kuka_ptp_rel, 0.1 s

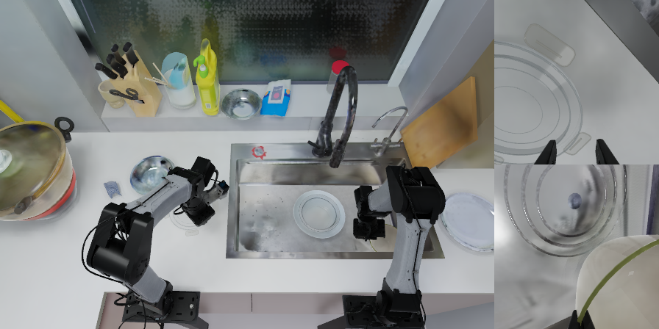R joints -1 132 49 -10 20 9, 269 -376 65, -7 -34 -94, -16 -92 35, 3. L joints -19 94 57 -53 1 27, 253 221 260, 0 -1 -100, -73 -69 1, 34. Camera -104 49 1167, 52 3 -85, 3 -100 -2

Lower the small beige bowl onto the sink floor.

R: PTP_REL {A1 0.00, A2 -0.12, A3 -0.11, A4 0.13, A5 0.01, A6 -0.10}
R: GRIP(0.0)
L: GRIP(34.0)
